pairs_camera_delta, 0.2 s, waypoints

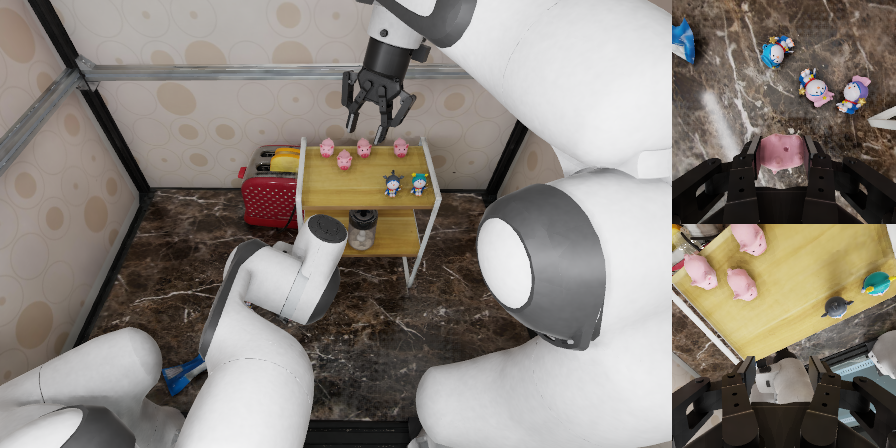R 56 -176 692, -23 78 58, 85 46 -28, 48. L -108 199 865, -29 59 76, 42 -63 65, 35. Camera 892, 0 -64 -77

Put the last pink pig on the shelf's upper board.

R: position x=-41 y=-5 z=-12 rotation rx=+4.6 ry=-16.6 rz=+3.5 grip=-1 | L: position x=-13 y=-7 z=-36 rotation rx=-8.4 ry=+10.4 rz=-10.0 grip=-35
